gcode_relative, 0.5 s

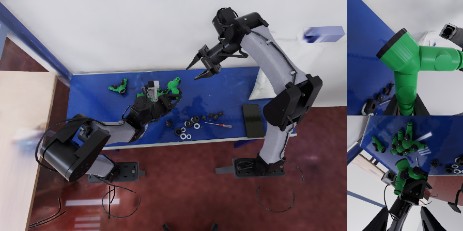R 345 -31 226, -18 71 -68, -63 -62 -47, 47. L 284 26 130, 53 -81 -23, -2 -28 96, 20. Camera -19 53 802, 32 -1 -95, -3 -100 0

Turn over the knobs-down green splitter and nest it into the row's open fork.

T1 G91 G1 X0.9 Y-4.2 Z5.7 A1.3 B5.6 C-4.6 S46.9
T2 G91 G1 X1.1 Y-17.3 Z3.1 A-2.1 B-2.9 C-1.9 S0.0
